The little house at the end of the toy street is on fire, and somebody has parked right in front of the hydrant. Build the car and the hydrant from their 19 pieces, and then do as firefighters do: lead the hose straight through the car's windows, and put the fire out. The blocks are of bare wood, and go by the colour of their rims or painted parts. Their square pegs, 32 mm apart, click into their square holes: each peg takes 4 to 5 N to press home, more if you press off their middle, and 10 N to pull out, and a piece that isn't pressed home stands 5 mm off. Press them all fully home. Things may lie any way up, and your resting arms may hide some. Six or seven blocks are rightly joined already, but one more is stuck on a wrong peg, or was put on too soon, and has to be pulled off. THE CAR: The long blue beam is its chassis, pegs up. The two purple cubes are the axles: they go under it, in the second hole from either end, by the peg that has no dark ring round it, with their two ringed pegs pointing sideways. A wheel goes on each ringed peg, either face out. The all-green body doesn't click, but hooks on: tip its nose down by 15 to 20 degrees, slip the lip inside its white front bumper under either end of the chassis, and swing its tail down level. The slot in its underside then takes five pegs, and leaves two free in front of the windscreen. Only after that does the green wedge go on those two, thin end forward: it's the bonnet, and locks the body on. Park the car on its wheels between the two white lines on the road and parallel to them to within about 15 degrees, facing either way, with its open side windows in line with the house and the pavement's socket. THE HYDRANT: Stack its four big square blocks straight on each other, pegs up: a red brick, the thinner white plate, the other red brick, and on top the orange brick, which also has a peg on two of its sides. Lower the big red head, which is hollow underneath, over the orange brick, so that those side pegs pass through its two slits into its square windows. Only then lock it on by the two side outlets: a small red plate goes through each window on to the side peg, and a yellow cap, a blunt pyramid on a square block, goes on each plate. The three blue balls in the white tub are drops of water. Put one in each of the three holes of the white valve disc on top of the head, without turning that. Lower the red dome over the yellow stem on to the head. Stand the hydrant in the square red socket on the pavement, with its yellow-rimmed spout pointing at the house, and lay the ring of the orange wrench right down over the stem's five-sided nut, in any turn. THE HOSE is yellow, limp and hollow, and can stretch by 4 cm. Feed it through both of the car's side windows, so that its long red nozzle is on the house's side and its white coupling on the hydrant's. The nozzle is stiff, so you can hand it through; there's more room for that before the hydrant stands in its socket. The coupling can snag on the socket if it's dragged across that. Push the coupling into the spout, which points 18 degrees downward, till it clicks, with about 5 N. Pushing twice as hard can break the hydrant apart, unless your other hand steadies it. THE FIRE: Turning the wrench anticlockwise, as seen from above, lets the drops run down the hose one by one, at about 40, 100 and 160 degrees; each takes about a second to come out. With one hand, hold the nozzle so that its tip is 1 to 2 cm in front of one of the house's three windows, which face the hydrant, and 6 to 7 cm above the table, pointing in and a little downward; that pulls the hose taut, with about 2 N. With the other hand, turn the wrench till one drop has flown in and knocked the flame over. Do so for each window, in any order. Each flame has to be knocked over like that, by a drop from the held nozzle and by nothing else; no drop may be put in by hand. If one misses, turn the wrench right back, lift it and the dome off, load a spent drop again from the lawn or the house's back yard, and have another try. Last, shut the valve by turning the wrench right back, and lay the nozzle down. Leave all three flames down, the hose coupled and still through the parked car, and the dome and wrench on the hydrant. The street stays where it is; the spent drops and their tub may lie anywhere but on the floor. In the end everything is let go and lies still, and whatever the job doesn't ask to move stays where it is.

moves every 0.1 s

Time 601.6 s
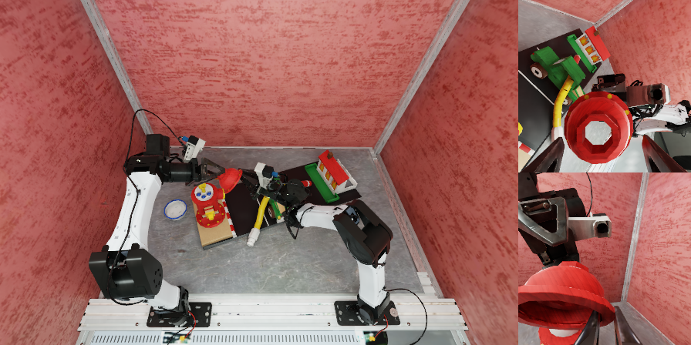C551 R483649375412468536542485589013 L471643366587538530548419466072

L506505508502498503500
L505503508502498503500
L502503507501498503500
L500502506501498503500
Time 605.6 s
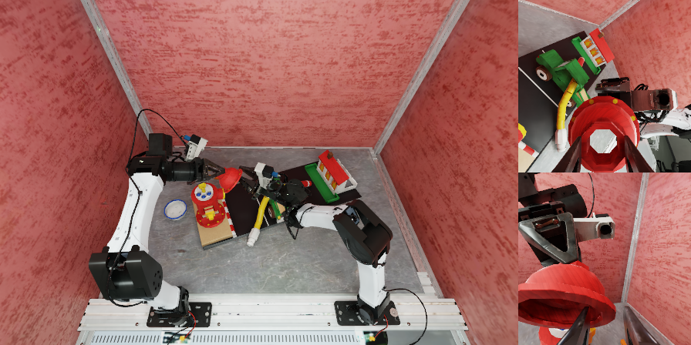C551 R483649375412467536542485589031 L472643368585541533551421466038

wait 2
R501502501
hold
R501502501
R500502501
R501502501
R500502501
R500502501
R501502501
R500502501
R500502501
R500502501
R500502501
R500502501
R500502501
R500502501
R500502501
R500502501
R500502501
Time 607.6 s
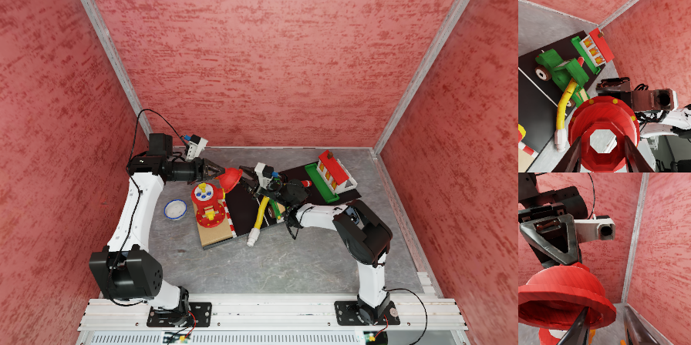C551 R483649375413467536542485589031 L472644368585541532551421466038

R500502501
hold
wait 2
R511504496499500499500 L497496501502499506490
R521509492498500498500 L495492501503498512490
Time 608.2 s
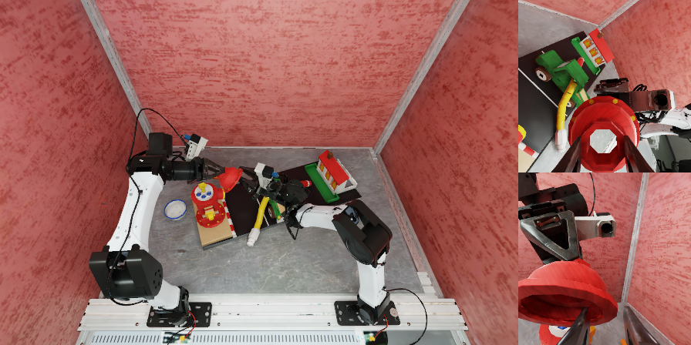C551 R483649375412468536542485589031 L472643368585541532551421465038

R527516488494498493500 L491489501504496518490
R530512486491496490500 L488493499503495523490
R527506486490495488500 L485498497502494526490
R520512486488493487500 L482503497500493527490
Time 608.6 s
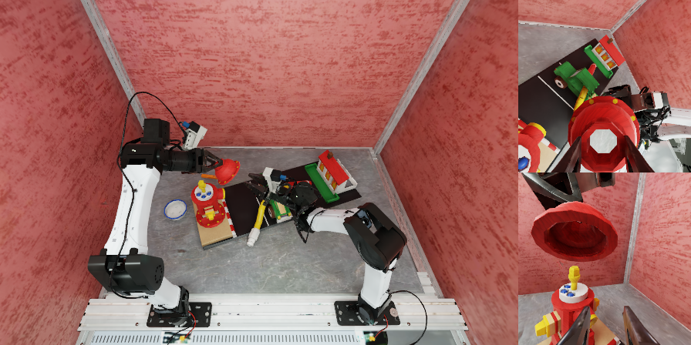C551 R491656373409480537540490591031 L470634370575552540566437459038

R513525487487493485515 L479506497499492528490
R510535489485493484515 L477506497499492528490
R509534490486494485508 L475510498500491529490
R509526490489495488500 L472513498500491529490
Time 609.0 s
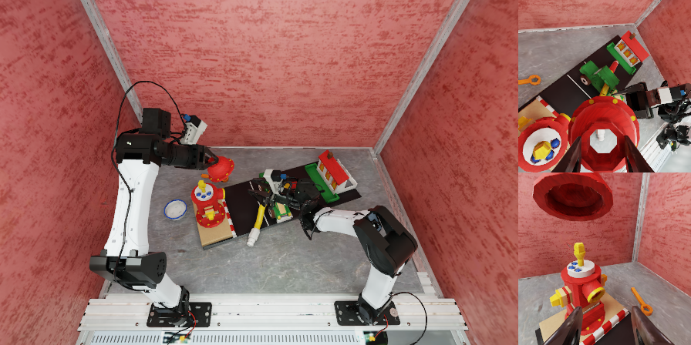C551 R494666371406498535535498594045 L467632370559566546581456460038

R507513490494496492500 L472520498500491529490
R506505490498497495500 L472523500501491529490
R505500491500498497500 L475524500502492528490
R505496492 L476522499503492526490
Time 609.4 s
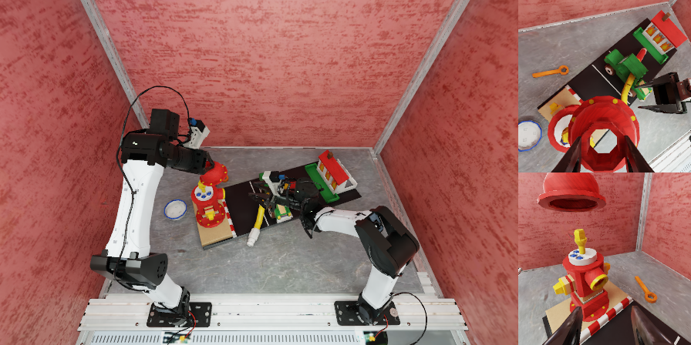C551 R494670371406504533533501594045 L463637370542577548589475463038

R505494492 L479512499504493520490
R505493492 L480505501506493517490
R505493492 L481503502507494516490
R505493492 L485504501505495513490
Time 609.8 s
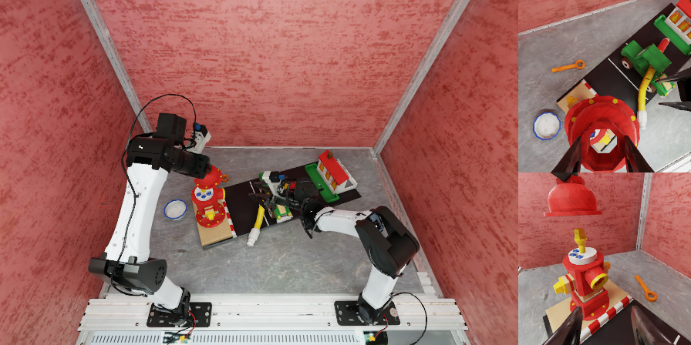C551 R494670371406505533533501594045 L460641369528582551593490465038

R505493492 L486505501504495509490
R505493492 L487505501504495507490
R505493493 L487507500503496505490
R505493493 L488504500503496505490
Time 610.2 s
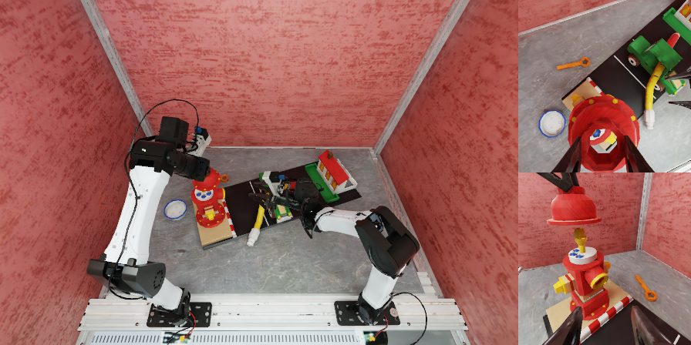C551 R494670371406505533533501594045 L458644369523583551594495465038

R505493492 L490501501504497504490
R505492492 L491499501504497504490
R505493493 L491499500503497504490
R505492492 L491498499503496503490
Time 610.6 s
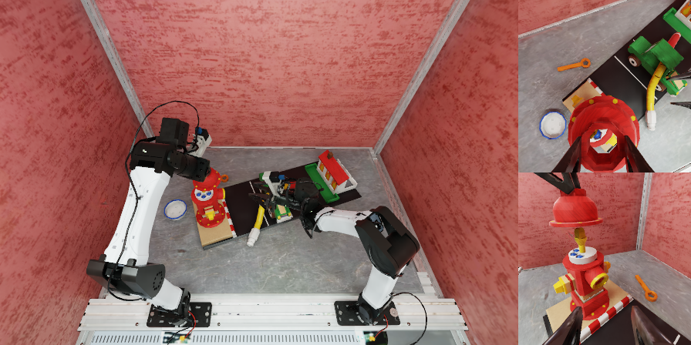C551 R494670371406505533533501594045 L458644370523582552594496465038

R505492493 L491498499502496503490
R505492493 L491498499502496503490
R505493493 L491498498502496503490
R505492493 L491498498502496503490
R505492493 L491498498502496503490
R505493493 L491499498502496503490
R505492492 L491498498502496503490
R505492493 L492499499502497503490
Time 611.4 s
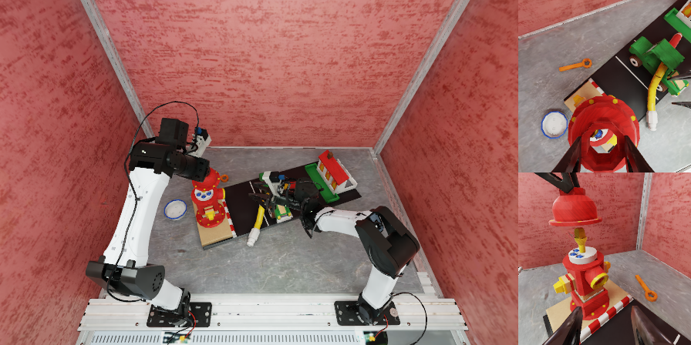C551 R494670371406505533533501594045 L458644370522582553594497465038

R505492493 L493500500502497503490
R505492493502498500500 L493500500501497503490
R505492493 L493500499501497502490
R505492493 L494500499501497502490
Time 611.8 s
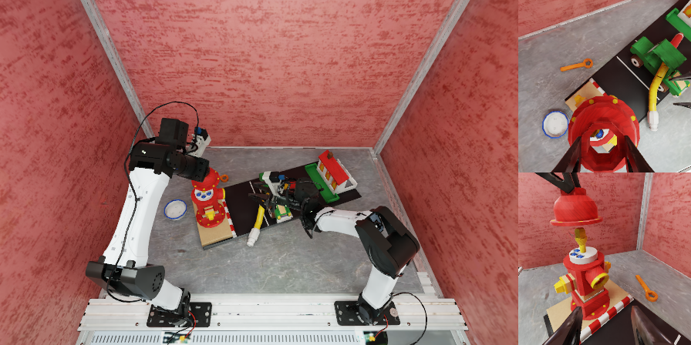C551 R494670370406505533533501595045 L458644370522582553594497466038

R505492493 L494500499501497502490
R505492493 L494500499501497502490
R505493494 L494500499501498502490
R504496495 L494500499501498502490
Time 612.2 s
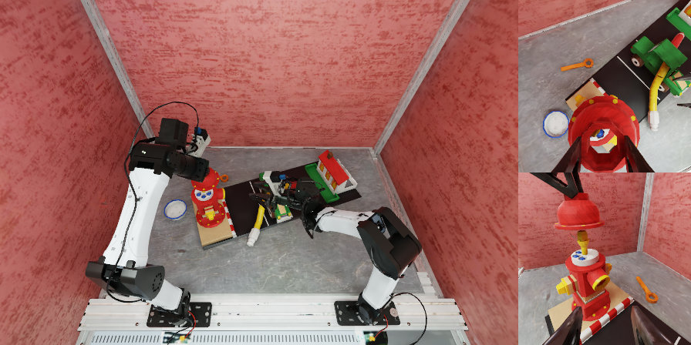C551 R494669370405504532532501595045 L457644370521582553594498466038

R504498496 L495500499
R504498496 L495500499
R504498496 L495500500
R503498496 L495500500
R503498496 L495500500
R503497496 L494500500
R503497496 L492500500
R503498496 L490510500
R503497496 L490517501
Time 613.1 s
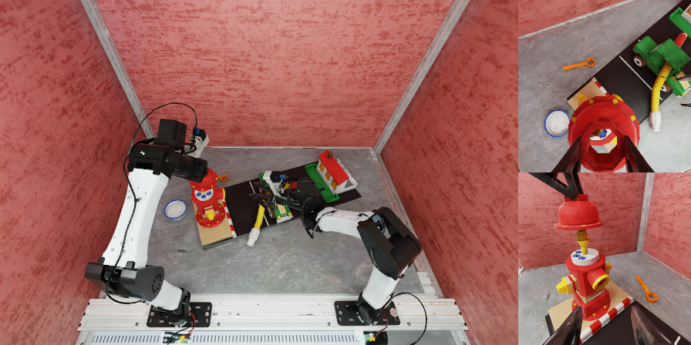C551 R494669370405504532532501595045 L456644370521582554594498467038

R503497496 L491521501
R503497496 L494516503
R503497496 L495511505503500500490
R503497496 L496505504504500500490
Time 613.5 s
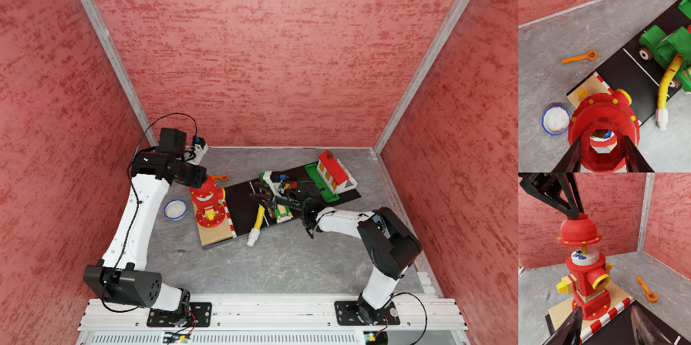C551 R495669370405505532532501595045 L454652369519583552595498468038

R503498496 L496502504504500500490
R502498497 L496503503503500500490
R501499499 L496504502
L496504501
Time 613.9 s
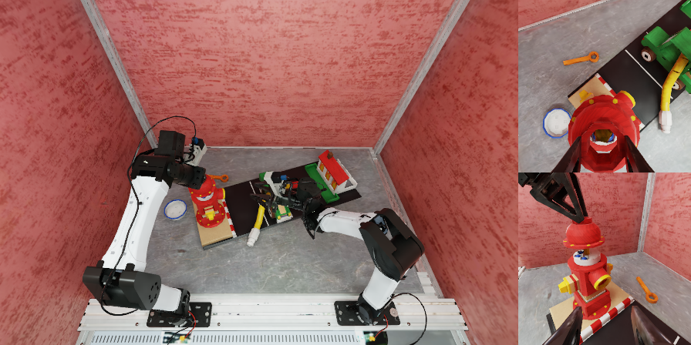C551 R495668369405504531531500595045 L453654370519583553595499468038

L497504501
L497504500
L497504500
L498503500
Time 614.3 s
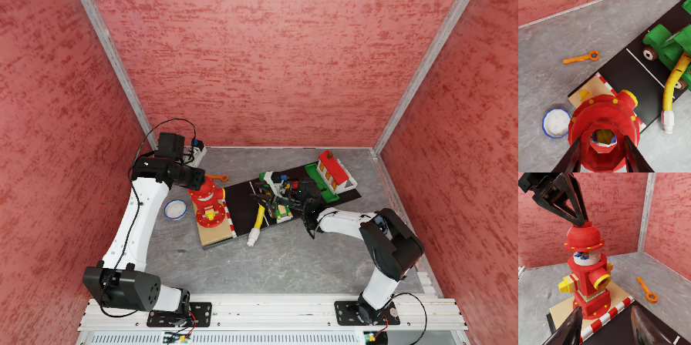C551 R495668369405504531531500595045 L452655370519583553595499468038

hold
hold
hold
hold
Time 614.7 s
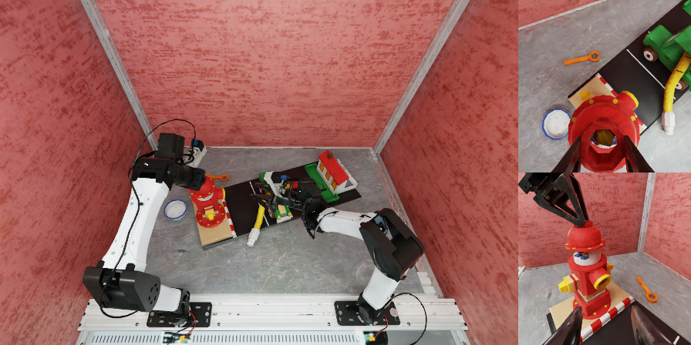C551 R495668369405504531531500595045 L452656370519582554595499468038

hold
hold
hold
hold
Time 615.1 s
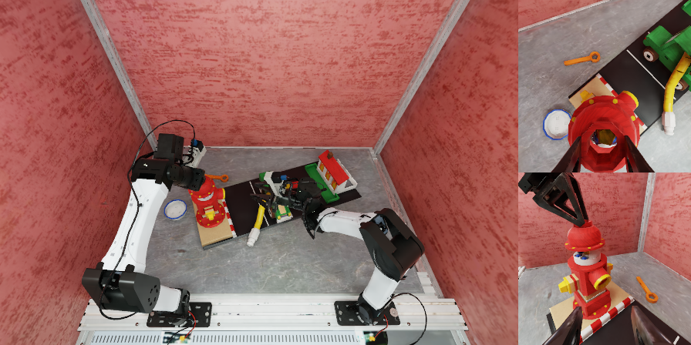C551 R495668369405504531531500595045 L452656370519582554595499468038

hold
L504495499
L509489498
L508488498
L506489499
L500497500
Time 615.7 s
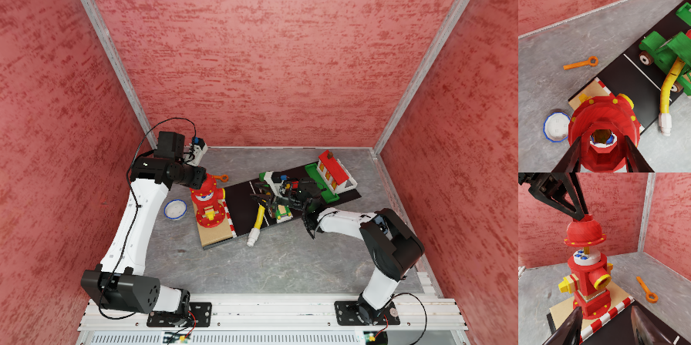C551 R495668369405504531531500595045 L454652370520580556594500466038

L498503499497498501490
L497506500498498501490
L497509500
L497511500
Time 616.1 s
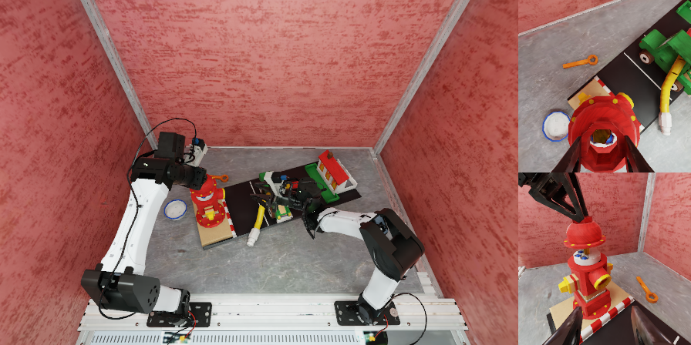C551 R495668369405504531531500595045 L454654370520581555594499466038

L497509501
L496505502
L497502502
L497502501
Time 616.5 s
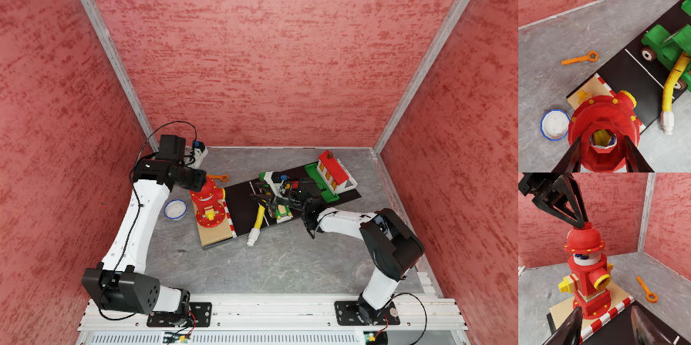C551 R495668369405504531531500595045 L453656370520582554594499467038

L498502501
L498502501
L499502501
L499501501
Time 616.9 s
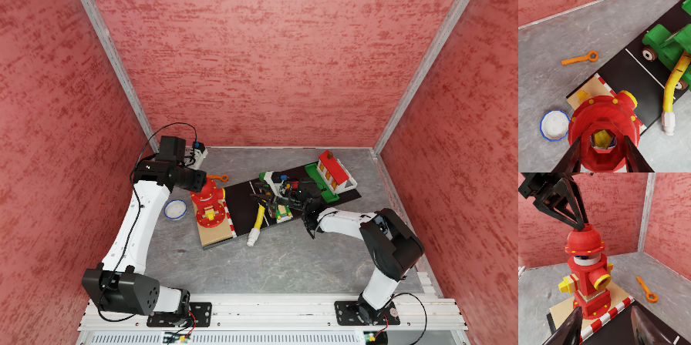C551 R495668369405504531531500595045 L453657370520582554594499467038

L499501501
L499501501
L499502500
L498503500
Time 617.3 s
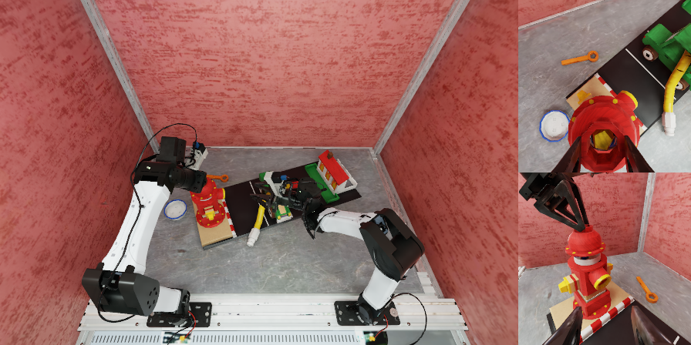C551 R495668369405504531531500595045 L453658370520582554594499467038

L498503499
L498503499
L499504499
L499504499
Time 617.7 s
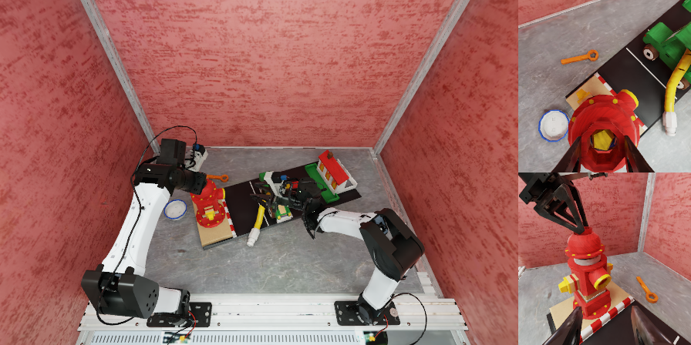C551 R495668369405504531531500595045 L453659369520581555595499467038

L498505499
L499502501
L499500502
hold
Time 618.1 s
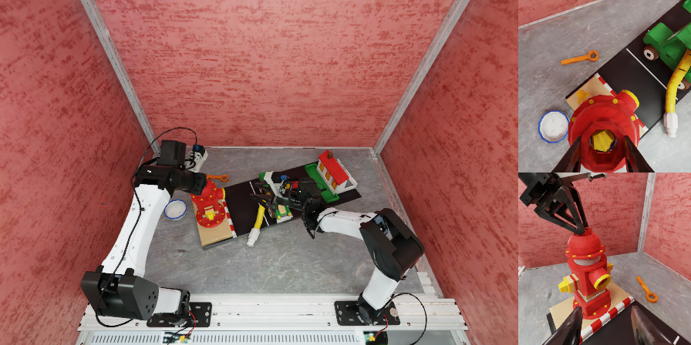C551 R495668369405504531531500595045 L453660370520581555595499467038

hold
hold
hold
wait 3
L499502500
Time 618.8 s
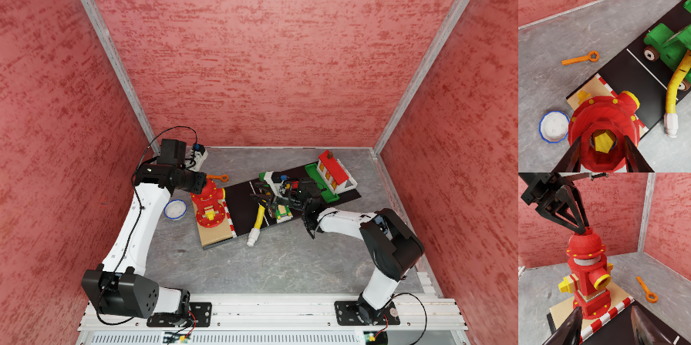C551 R495668369405504531531500595045 L453659370519581555595499468038

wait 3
L500504500
L499507500
L499512500
L499517500
